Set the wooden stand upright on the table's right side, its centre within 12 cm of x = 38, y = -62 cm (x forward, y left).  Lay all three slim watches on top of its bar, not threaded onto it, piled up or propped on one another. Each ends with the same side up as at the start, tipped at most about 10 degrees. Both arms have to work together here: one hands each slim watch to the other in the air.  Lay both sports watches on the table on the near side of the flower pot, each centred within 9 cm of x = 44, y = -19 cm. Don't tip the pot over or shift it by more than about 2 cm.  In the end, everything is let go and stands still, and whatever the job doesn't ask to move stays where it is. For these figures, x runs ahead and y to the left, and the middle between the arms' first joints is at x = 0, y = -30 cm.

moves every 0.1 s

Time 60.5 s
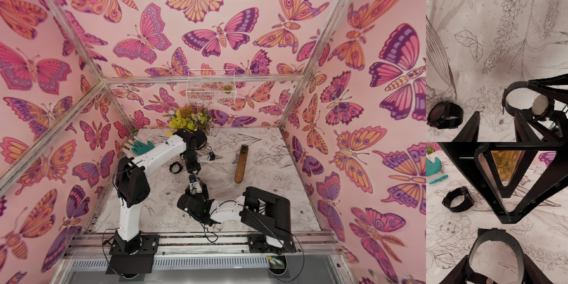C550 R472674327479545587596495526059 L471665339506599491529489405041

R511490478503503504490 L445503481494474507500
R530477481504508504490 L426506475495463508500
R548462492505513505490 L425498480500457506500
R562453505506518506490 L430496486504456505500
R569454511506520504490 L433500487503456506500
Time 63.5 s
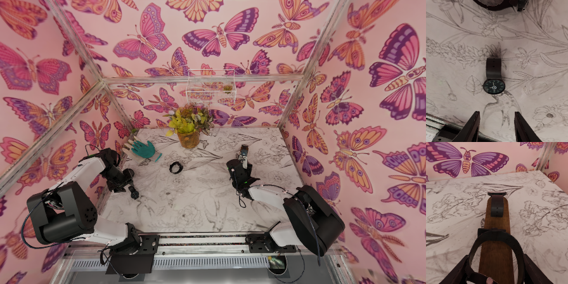C550 R536665356525545585596496474059 L385675321505600496577499564041

R502486505506501501490 L498504494497500501500
R502486505506501501490 L499502497
R502486505506501501490 L499501498
R502486505506501501490 L500501498
R501487505506501501490 L500501498
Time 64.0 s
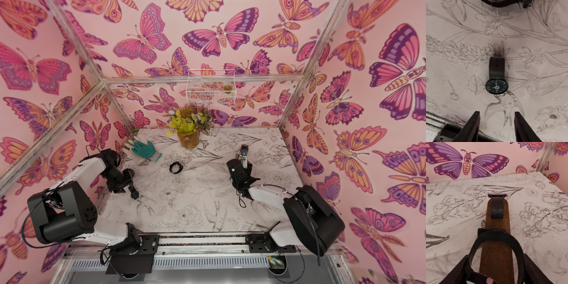C550 R536665356525544586596496474059 L385676320504600494577500564041

R501488503505501501490 L500501498
R502491502504501501490 L500501498
R502493501503501500490 L500501498
R502493500
R502494500
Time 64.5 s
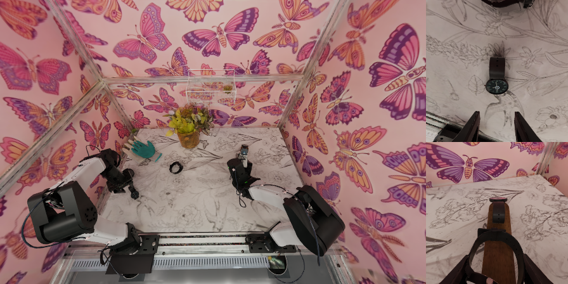C550 R535663357525542587596498474059 L385676320504600494577501564041

R502495499
R502495499
R503495499
R503495499
R503495499
R504500503 L495508506500500499495
R506505506 L491516511500500499495
R506506506 L491515513
R504512505 L493515514503501501500
R501512504 L494512514504502501500
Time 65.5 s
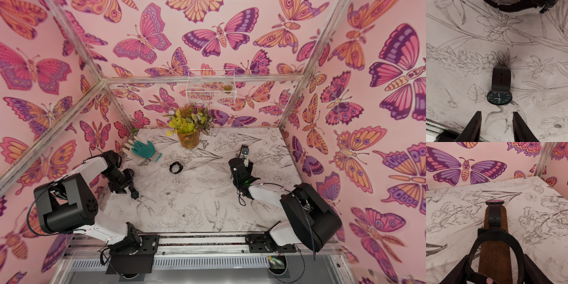C550 R537664359526541587596498472058 L383682321506599491575502566037

R500512504 L495514512504502501500
R500509503 L496512509503502501500
R499507501 L497510507503502501500
R499506500 L497508507503502501500
R500508500 L497509506503502501500
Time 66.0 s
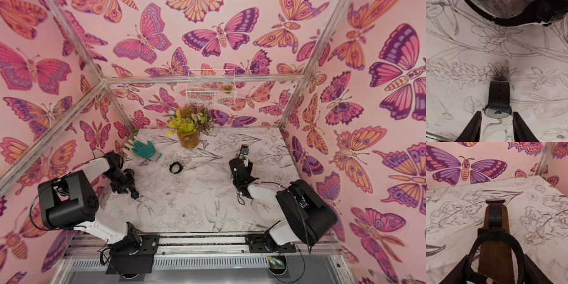C550 R537666360526540588596499472058 L383686322505599491576502565037

R500510499 L498510505502502501500
R500510499 L498510505502502501500
R499509499 L498509506503502501500
R499507500 L498506506503502501500
R499506500 L498503506503502501500
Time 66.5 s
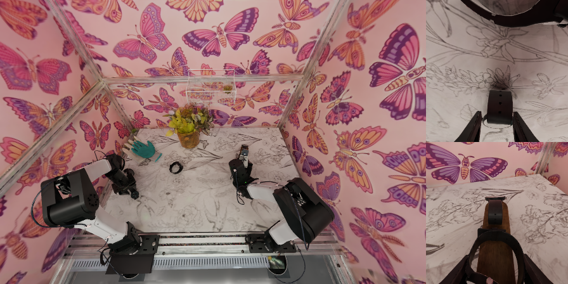C550 R537668360526540588596499472058 L383690322505600492576502565037

R500505499 L498501506
R500505499 L498501505
R500505499 L499501504
R500505499 L499500504
R500505499 L499500503
R500505499 L499500503
R500505499 L499500503
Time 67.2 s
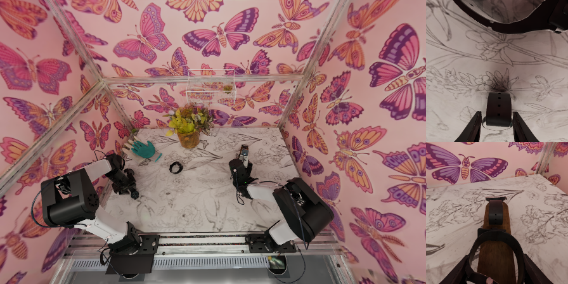C550 R537668360526540588596499472058 L382690323505600492576501565037

R500505499 L499500503
R500503499 L499500503
L499500503
L499500503
L500500502
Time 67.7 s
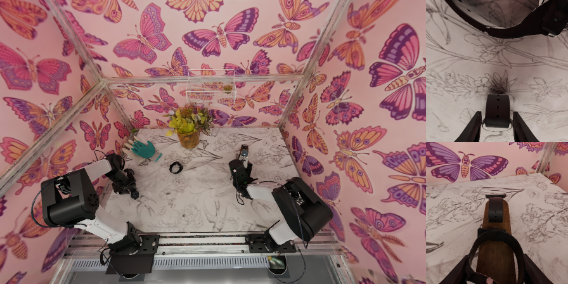C550 R537669360526541588596498473058 L382690323504600493577501564037

hold
hold
hold
R500500500500500500527 L500500500500500499463
R500500500500500500527 L500500500500500499463
R500500500500500500518 L500500500500500499481
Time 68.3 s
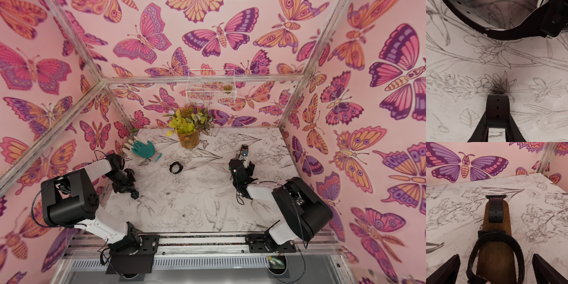C550 R537669360526541588596498473083 L382690323504600494577501564020

L500500501500499500481
L500500500500499499481
hold
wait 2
R497494487 L500482501
R493488475 L501465501
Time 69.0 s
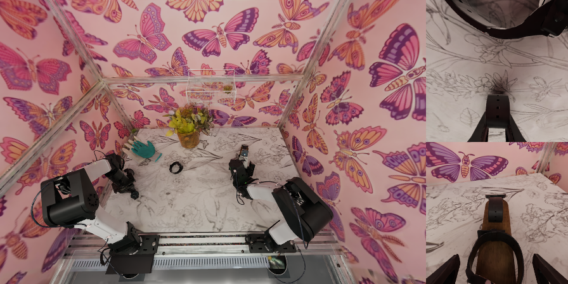C550 R537669359525541588596498473084 L382689323505600493577501564020

R489481463 L505449502500501500490
R486477458501500501500 L510438502
R484483454500498500500 L534449500500505500490
R482490451498496498500 L557464498499508500490
R477494450498494497500 L574480497497509499490
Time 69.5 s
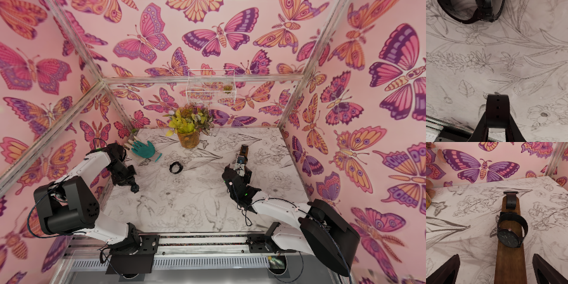C550 R526660343514539591599501484084 L392673327503600494583501556020

R475494451499493497500 L576487498498508499490
R474496454500493497500 L573490499499505500490
R473496459501493497500 L572490501500504500490
R470497466502494498500 L572489503501504499490
R465495472503494499500 L572489507501504499490
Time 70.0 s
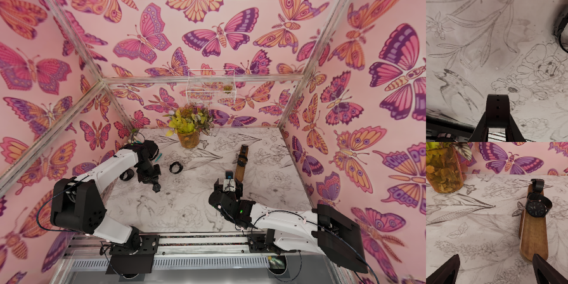C550 R511661326498541591600498503084 L422671328501600493592502540020

R462497478504494500500 L573491508500504499490
R461498481504493501500 L573492507500504499490
R460499485504493502500 L571492505500504499490
R456498487504493504500 L569492504500504499490
R453497489505493505500 L563492502
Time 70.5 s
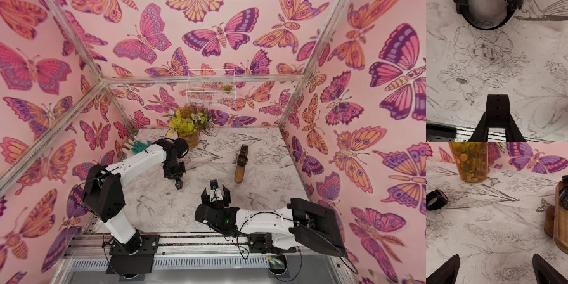C550 R495665318487541590598495517084 L452670332501600494596501527020

R451498488505492505500 L557493500499500500490
R451498488505491504500 L550494496
R449498488504491504500 L545494495498497500490
R463494492504494504500 L529494494498496500490
R477491495503496504500 L514494494498496500490
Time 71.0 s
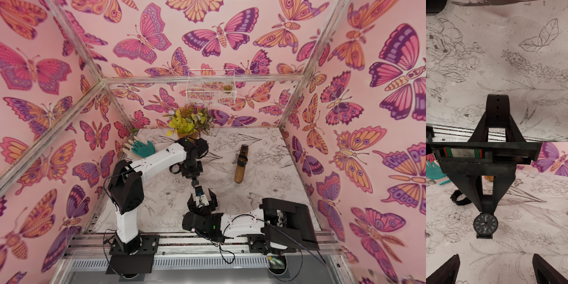C550 R479669314476538589596496527084 L470670332501600494597500524020

R489490497502498503500 L503494494498496501490
R493492498 L501494496499497501490
R494493498 L502494497
R495493498 L502494498
R495494497 L502494498
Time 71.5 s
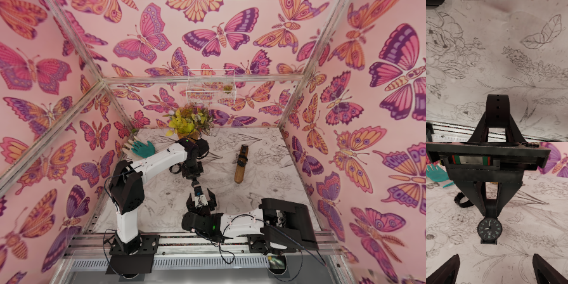C550 R478668314475537589596497528084 L470670331500600492597501526020

R495494497 L502494498
R495494498 L502494499
R495494498 L502494499
R495494497 L502494498
R495494497 L503494498
R495494498 L503495498
R495494498 L502494499
R495494498 L502495499
R495494497 L502495499
R495494497 L503495498
R495494498 L503495498
R495494498 L502495498
R495494498 L502495499
R495494498 L502495499
R495494498 L502495499
R495494498 L502495498
R497496498 L503494498
R499498499 L502495499
L502495499
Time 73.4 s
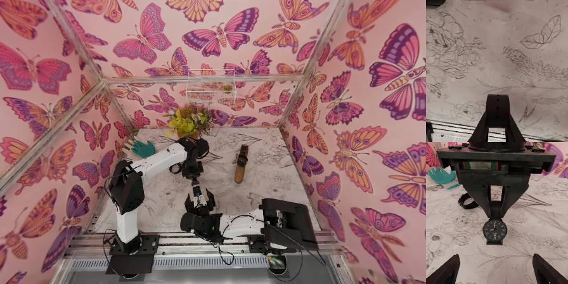C550 R476666313473537589596499529084 L470670331501600492596502526020

L501496499
L501496499
R499503510501501499482 L501496499
R496506519502501500482 L502496499
R495506517502501500490 L502496499
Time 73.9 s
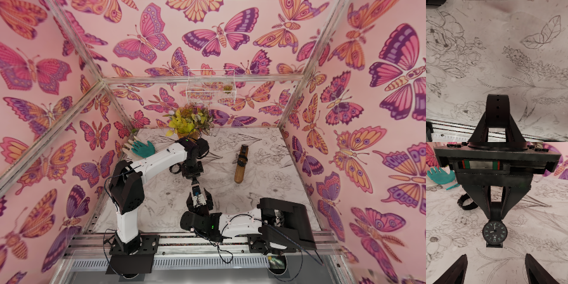C550 R476667314474536590596498529067 L470670331500600492596502527020

R494507521 L501497499
R492505519 L500498499
R491505521501500503500 L500498499
R493504515 L501498499
R493504512 L501498499
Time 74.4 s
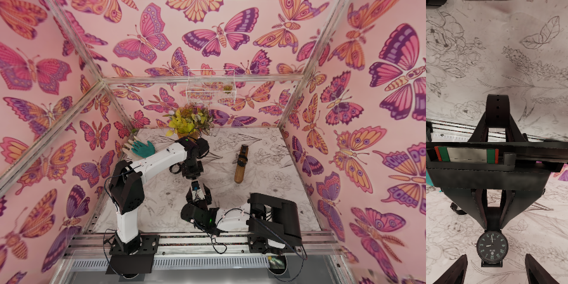C550 R474670321476535591596497527067 L471669332501600493596501527020

R493502511 L501498499
R494503513
R495504513
R496505512501500501500
R496506512
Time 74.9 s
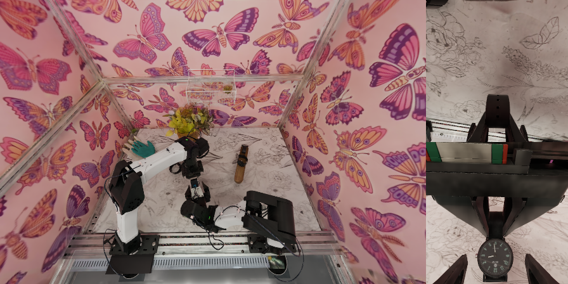C550 R473670324475534591596497527067 L471669332501600493596501528020

R496505511
R497502509
R498501506
R498501505
R499502504
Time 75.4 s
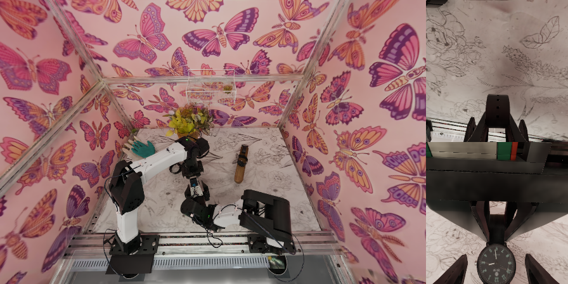C550 R472671326475533591596497527067 L471669331500600492596502528020

R499503504
R499503504
R499503504
R500503504
R500503504
R500503503
R500502503
R500502503
R500502503
R500502503
R500502503
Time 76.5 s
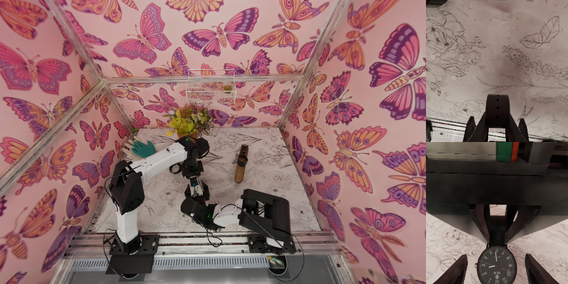C550 R472671326475533591596498527067 L471669331500600492596502528020

R500502502
hold
hold
hold
R500500500500500501470
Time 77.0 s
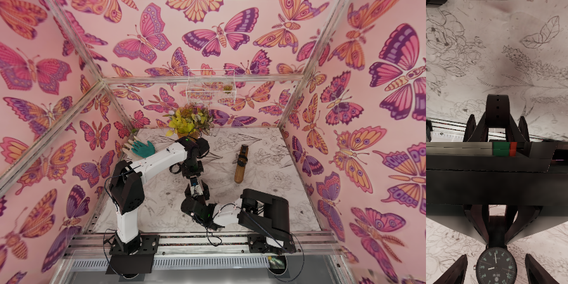C550 R472671327475533591596498527060 L471669331500600492596502528020

R500500500500500500470
R500501500500500500483
hold
hold
hold
R501501500500500500506
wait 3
R501501500500500500490 L500500500500500499540
L500500500500500499540
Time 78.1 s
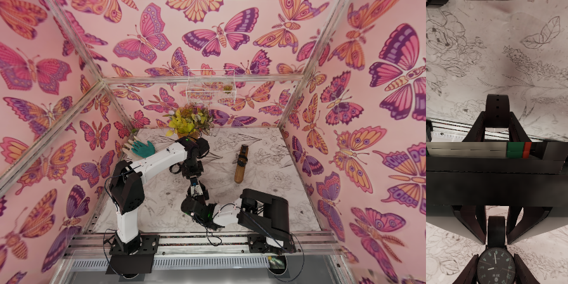C550 R472671327475533591596498527041 L471669331500600492596502528042

L500500500500500499540
L499500500500500500539
L499500501500500500533
L499500501500500500516
hold
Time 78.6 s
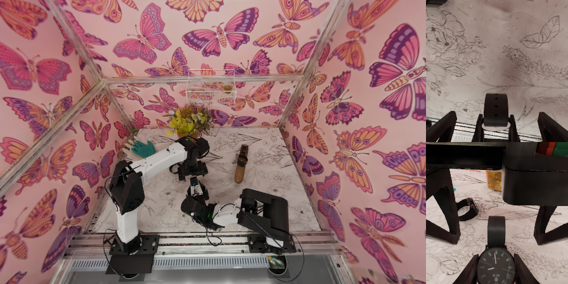C550 R471671327474533591596499528040 L471669331500600492596502528094

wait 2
R504500491 L498495504
R506500482 L497490507
R508500475 L496485509
R509496471 L493484509
R527483483501508502490 L479493510501511499500
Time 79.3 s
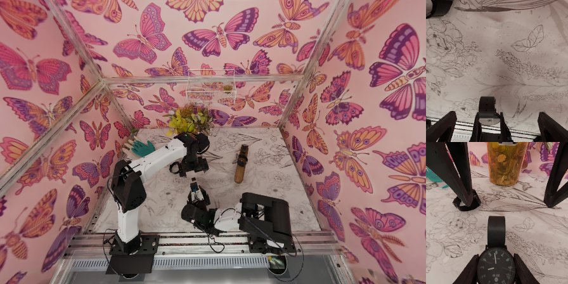C550 R473673320473534590595497530040 L472664335503600495596499527094

R546473497501515502490 L468502511504523496500
R560467506501520502490 L459507512506533493500
R567467510501523500490 L461501517511538489500
R572475510501524498490 L467495523515542487500
R575481508501524495490 L470495524517544487500
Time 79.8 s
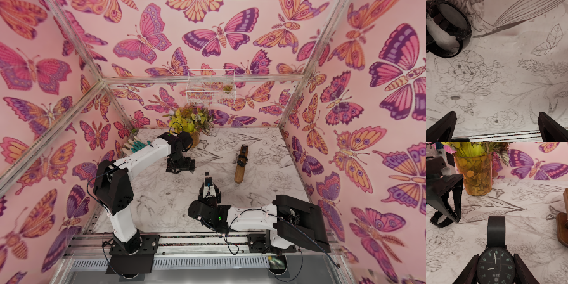C550 R491661323490534594600503509040 L455668340508600497599492494094

R577487506501523495490 L470496525517545489500
R578490504501523495490 L469497525518545491500
R578496503501522495490 L469494526520545493500
R576500502501522495490 L469492525522545494500
R567506507501518495490 L470492526523545494500
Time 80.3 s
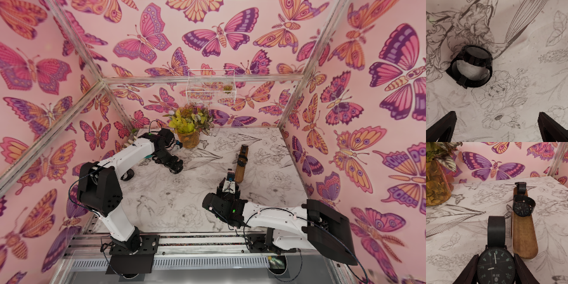C550 R517659326516535592599501483040 L440668349517598506584489447094

R557508513502515495490 L471494527524545495500
R539510520502509496490 L483507524520537496500
R521510526503504498490 L495519520517529497500
R505503520 L504516513512520497500
R496499512502497501490 L507510509508513497500
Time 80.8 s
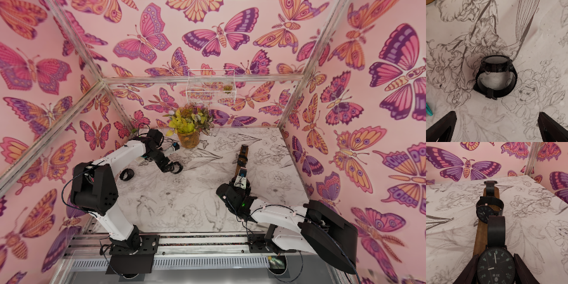C550 R532665334529534590595497470040 L432673355524596515561497421094

R492495505502496501490 L506503507506508497500
R496496502 L505502504504505497500
R499498500 L504502502503503497500
L503502501502502497500
L503503500501502497500
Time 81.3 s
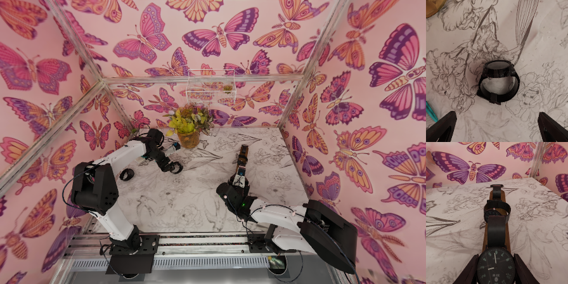C550 R530663335526532591596499473040 L433673357525595517558500419094

R501500498 L503503499501502498500
R502501498 L504503499501502498500
R501500498 L503503499501502498500
R501500498 L503503500501502498500
L503503500
L503503499
L503503500
L502503500
L502503500
L503503500
L503503499
L503502500
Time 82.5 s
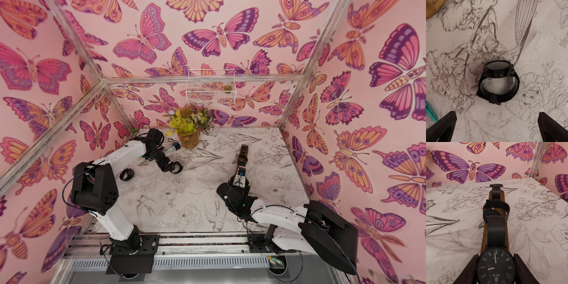C550 R530664335526533591596498473040 L433673357525595517558500418094

L503503500
L503503500
L503503500
L503503500
L503503500
L502503499
L502502499
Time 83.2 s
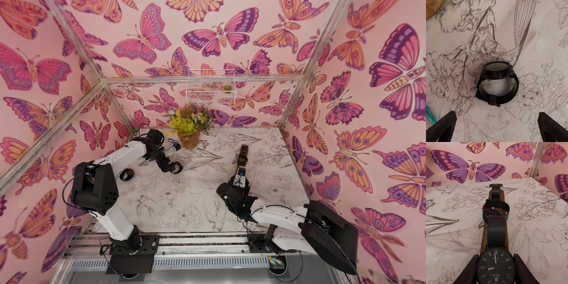C550 R530664334526533591596497473040 L434673356526595517557499418094

hold
hold
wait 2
R500504503 L507509504500498499500
R500509506 L514518508500497500500
R499513507 L515526510500496500500
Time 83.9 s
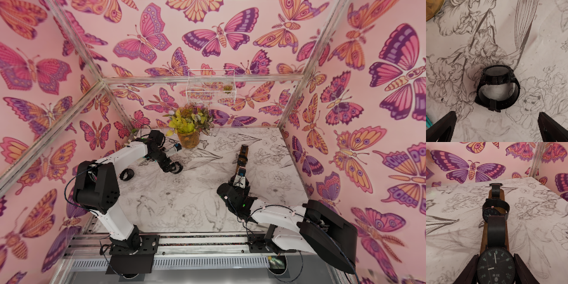C550 R531665335527533591596498472040 L436676358527595517557499418094

R499514508 L516529510500496500500
R497509507 L509520509501495500500
R496506507 L503517509502495500500
R495506506 L501515507502496501500
R497508505 L500517505501497501500
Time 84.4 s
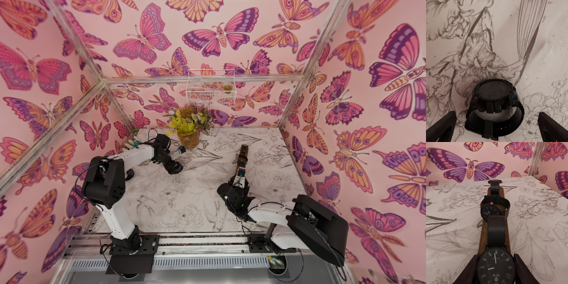C550 R531668336528532591596498471040 L439685359528594518558498418094

R497508504 L499513504501497501500
R497507503 L499511503501497501500
R496506503 L499509503501497501500
R497506503 L499510503501497501500
R497507503 L499511503
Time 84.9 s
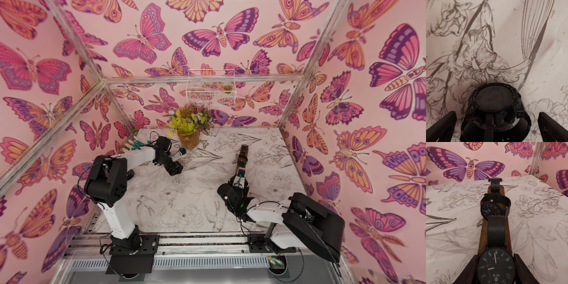C550 R531669336527531591596499471040 L439689359528594518558499419094

R497507503 L499511502
R497507502 L499511502
R498506502 L499508502
R498505502 L499506502
R498505502 L499503502
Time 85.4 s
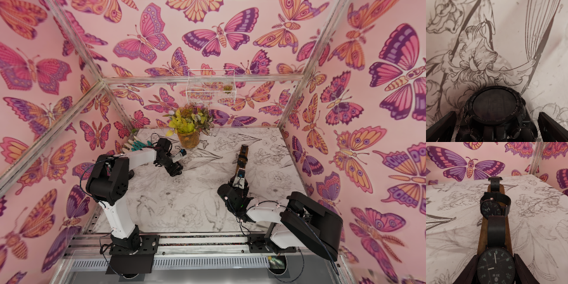C550 R531670336527531591596499471040 L439692360528594519558499419094

R497505503 L499502501
R497505503 L499502500
R497505503 L499502500
R497504502 L498503500
R498504502 L498502500
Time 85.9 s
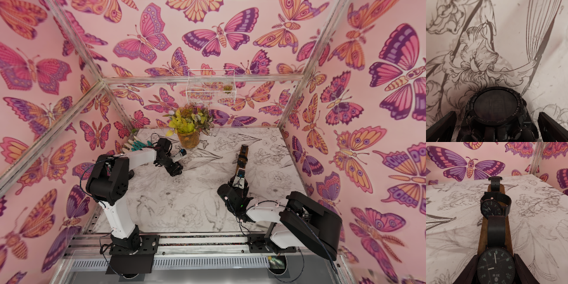C550 R531670336527531591596499471040 L439692360528594519559499419094

R498504502 L499502500
R498504502 L499502500
R498504502 L498502500
R497504503 L498502500
R498503502 L498502500
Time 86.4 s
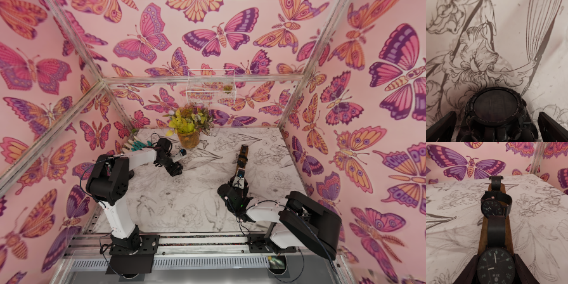C550 R531671337527532591596498472040 L439692360528594519559499419094

R498503502 L498502500
R498501501 L498502500
L499502500
hold
hold
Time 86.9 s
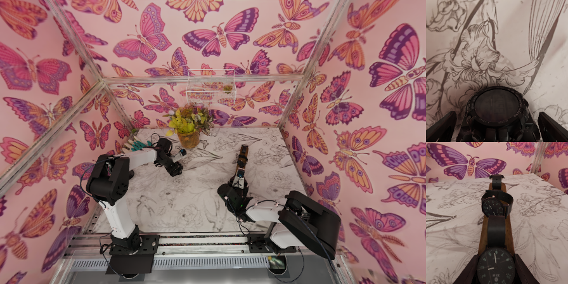C550 R530671337527532591596498472040 L439692360527594519560499420094

hold
hold
hold
hold
hold
R500499501500500501530 L500500500500500500460
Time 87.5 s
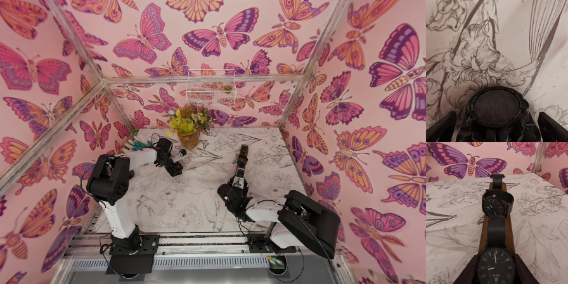C550 R530671337526533591596498473045 L439692360527594519560499420086

R500500501500500501530 L500500500500500500460
R500500501500500500521 L500500500500500500460
L500500501500500500460
L500500501500500500460
L499500501500500500460
